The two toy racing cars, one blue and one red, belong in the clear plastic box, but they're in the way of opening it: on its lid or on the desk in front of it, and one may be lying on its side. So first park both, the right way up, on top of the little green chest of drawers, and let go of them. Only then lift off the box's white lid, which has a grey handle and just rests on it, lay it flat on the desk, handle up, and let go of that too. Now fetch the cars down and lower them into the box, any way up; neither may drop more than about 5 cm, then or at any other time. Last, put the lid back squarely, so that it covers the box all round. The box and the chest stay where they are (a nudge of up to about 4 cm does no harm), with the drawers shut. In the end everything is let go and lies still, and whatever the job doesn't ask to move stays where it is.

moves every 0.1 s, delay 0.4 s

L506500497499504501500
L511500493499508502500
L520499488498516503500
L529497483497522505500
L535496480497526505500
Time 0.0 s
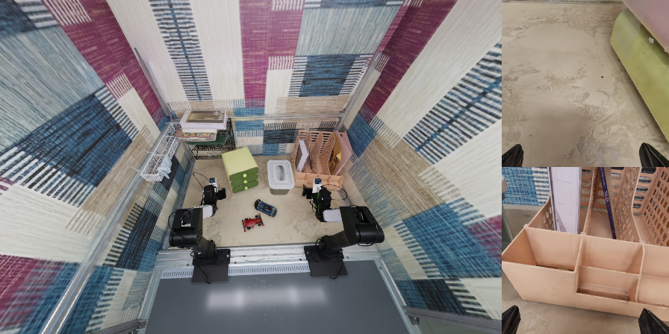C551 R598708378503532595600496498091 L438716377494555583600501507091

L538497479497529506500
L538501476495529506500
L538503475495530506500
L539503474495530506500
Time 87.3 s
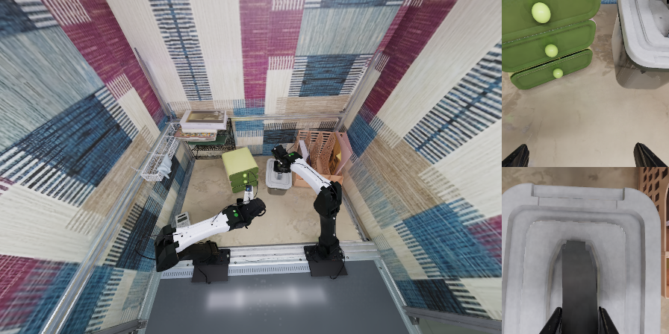C551 R547689397506588548599500488024 L499684341511561578599495490083

R501495500
R501495500
R501496501
R501496501
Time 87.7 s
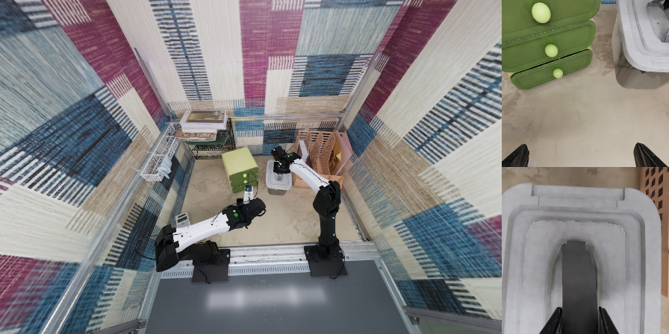C551 R547691397507588547599499488024 L499684341511561578599495490083

R501497500
hold
hold
hold
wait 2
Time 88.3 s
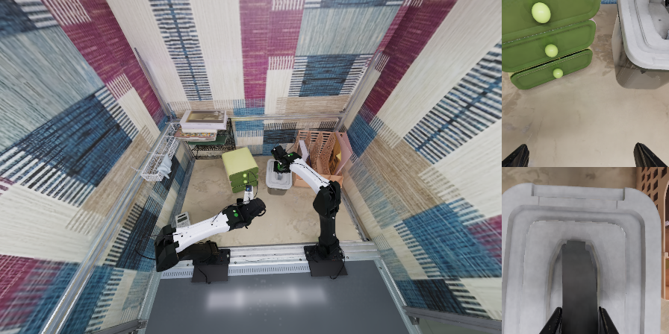C551 R548690397508588548599498487024 L499684341511561578599495490083

R499502500500498501500
R498504501500496501500
R498506501500496501500
R498509501500496501500
R499510500
R499509500
R500507499
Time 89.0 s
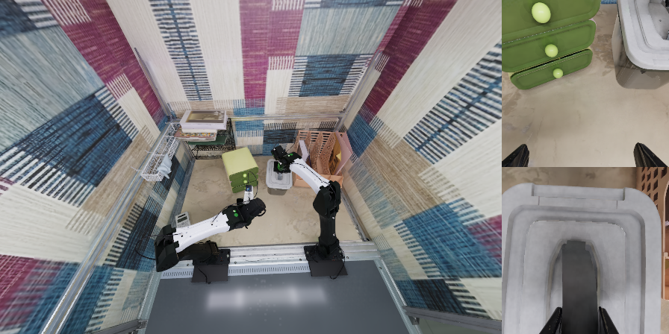C551 R548690397508588548599498488024 L499684341511561578599495490083

R500506499
R500506499499499501533
R500506499499499501533
R500505498499499501520
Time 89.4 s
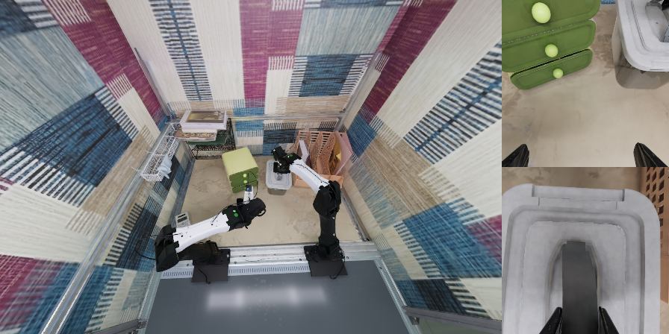C551 R547692398507587548599498490024 L499684341511561578599495490083

R500506498
R500504498
hold
R499498499
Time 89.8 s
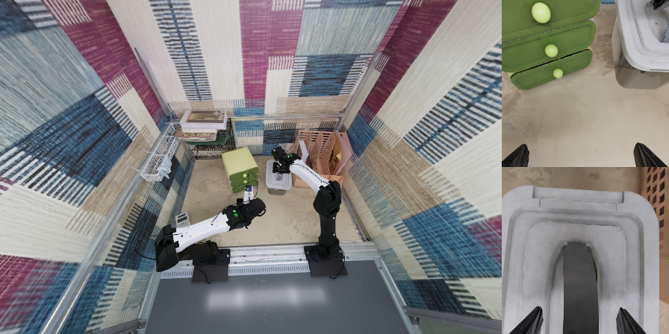C551 R547692398506587549599498490056 L499684341511561578599495490083

R499498499
R500498499
R500497499
R501497499
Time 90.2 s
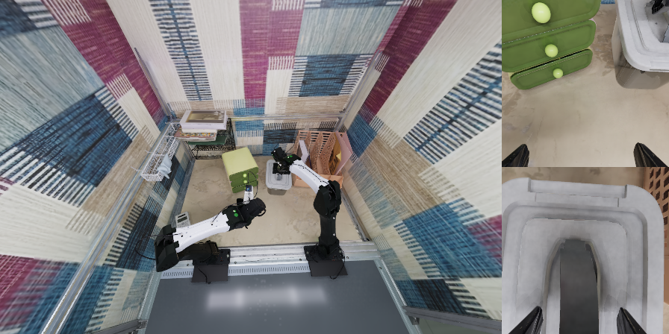C551 R547694398506588547600498491056 L499684341511561578599495490083

R501497499
R501497500
R500497500
R500498500
hold
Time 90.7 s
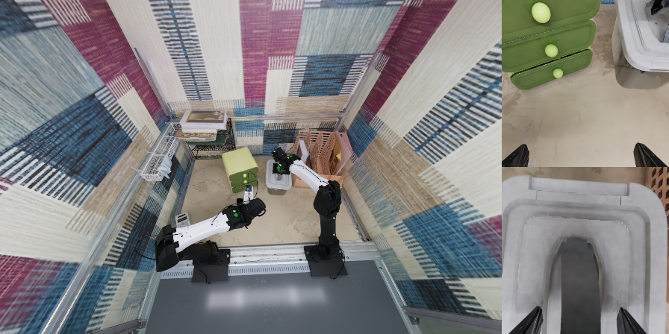C551 R547694398506588547600498491056 L499684341511561578599495490083

hold
hold
hold
R500488500
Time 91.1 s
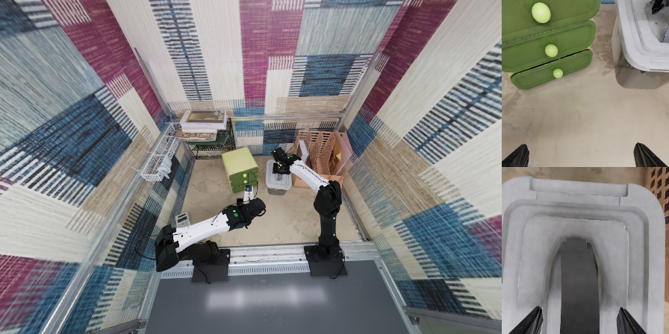C551 R547693397505588547600499491056 L499684341511561578599495490083

R500476500
R497459492500499500511
R494451484500498500511
R494464478497498498512
R495475475495498497507
R497489480495498497500
R500498487496500497500
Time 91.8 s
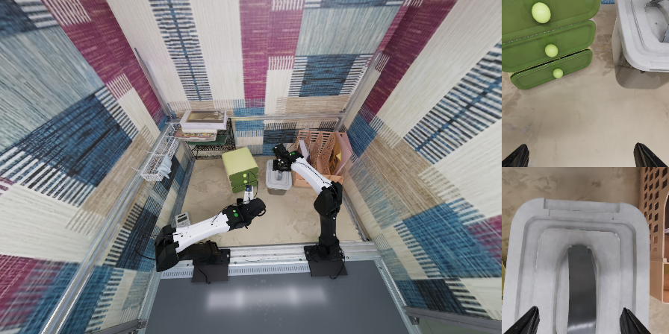C551 R547683398504586550600501491064 L499684341511561578599495490083

R502504492496501498500
R500503495
R499502497
R498501498
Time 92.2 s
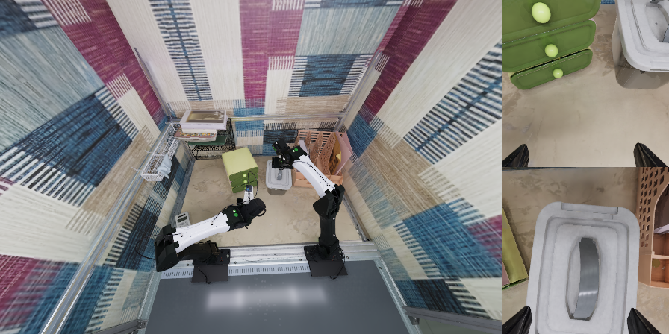C551 R545674393502587550600501494073 L499684341511561578599495490083

R498500499
R498501500
R499504500
R499505501
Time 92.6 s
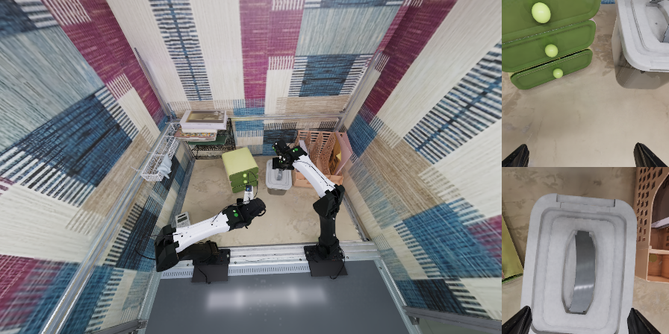C551 R546675392504588548600499494073 L499684341511561578599495490083

R500505501
R500505501
R500504501
R500504501
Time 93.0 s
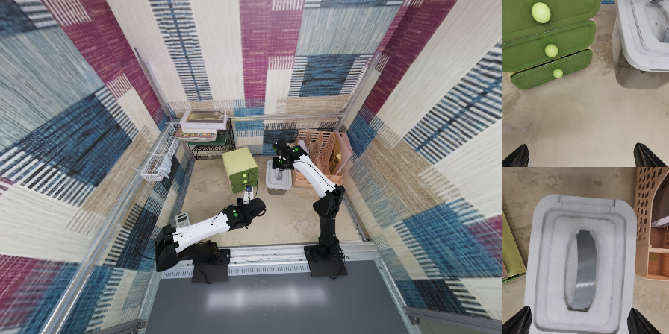C551 R546673391503588548600500493073 L499684341511561578599495490083

R500504501
R500504501
R500503501
hold
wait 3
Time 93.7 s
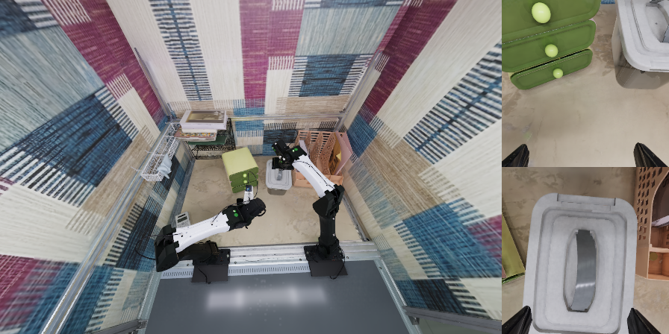C551 R545674392504588548600499493073 L499684341511561578599495490083

hold
hold
hold
hold
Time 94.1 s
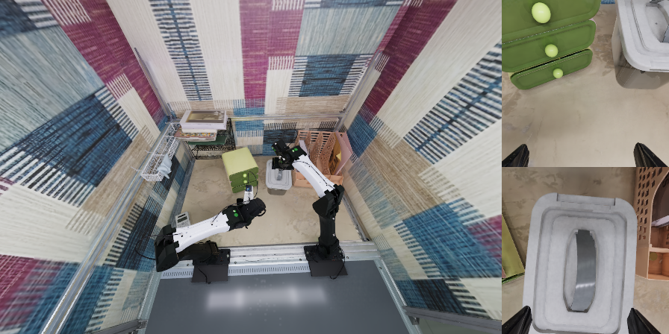C551 R545674392504588548600499493073 L499684341511561578599495490083

done
